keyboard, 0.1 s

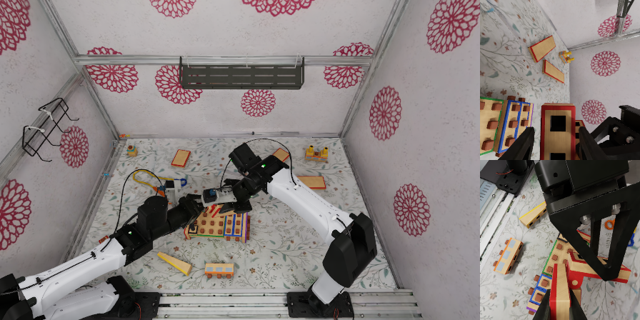R -66 669 357, -63 77 -9, -32 -15 93, 15. L -122 685 388, 69 33 65, 43 -90 1, 45. Camera 890, -1 77 63, 100 1 0

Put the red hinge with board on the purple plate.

R> x15 L> a1 s1
